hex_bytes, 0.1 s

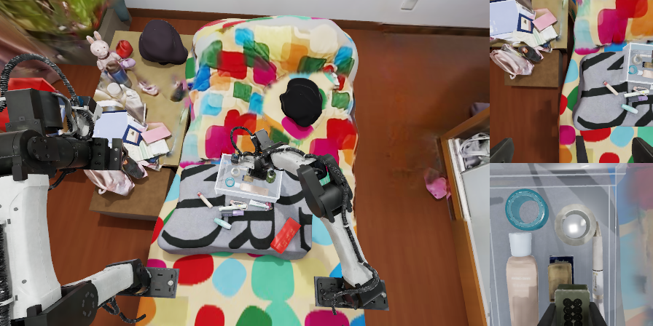R 41 954 389, -34 94 8, 19 -2 98, 23. L -322 539 267, 3 89 45, 100 0 -6, 94. Camera 1016, 1 91 41, 100 -1 0

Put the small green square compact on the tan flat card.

8047FF7FD800800800DCD800800800800800800000
